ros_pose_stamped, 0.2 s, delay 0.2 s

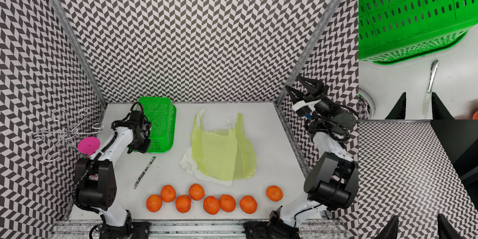R 401 -343 457, 62 73 30, -15 -26 95, 50. L 337 258 110, 20 -4 -98, -33 -94 -3, 35. Camera -120 67 903, 63 1 -78, 0 -100 -1
right_pose: {position: {x: 0.4005, y: -0.3426, z: 0.4570}, orientation: {x: 0.220, y: 0.550, z: 0.763, w: 0.259}}
right_gripper: {position: 0.0502}
left_pose: {position: {x: 0.3372, y: 0.2577, z: 0.1097}, orientation: {x: 0.980, y: -0.169, z: 0.104, w: 0.003}}
left_gripper: {position: 0.0348}

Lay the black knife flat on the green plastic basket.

right_pose: {position: {x: 0.4006, y: -0.3426, z: 0.4570}, orientation: {x: 0.220, y: 0.550, z: 0.763, w: 0.259}}
left_pose: {position: {x: 0.2780, y: 0.2502, z: 0.0739}, orientation: {x: 0.970, y: -0.233, z: 0.062, w: 0.013}}
left_gripper: {position: 0.0354}
